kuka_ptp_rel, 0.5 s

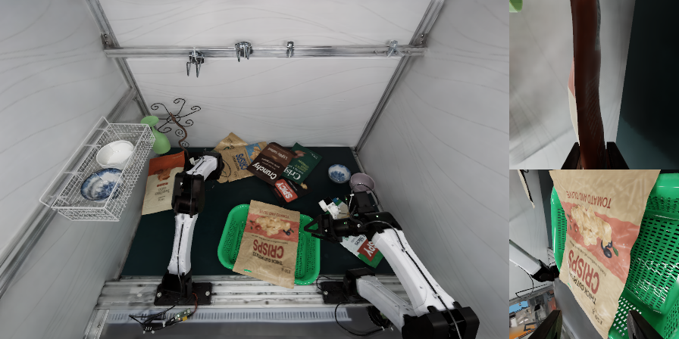R joints 6 53 44 -60 -50 22, 162 -156 183, 14 78 -61, -3 -61 -79, 52. L joints -10 143 118 -90 -74 -29, 449 392 123, 5 97 -25, 4 -25 -97, 18. Camera -132 50 885, 64 -1 -77, -1 -100 0

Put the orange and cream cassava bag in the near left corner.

R: GRIP(52.7)
L: PTP_REL {A1 -0.35, A2 0.06, A3 -0.41, A4 0.11, A5 0.02, A6 0.15}
L: GRIP(15.7)
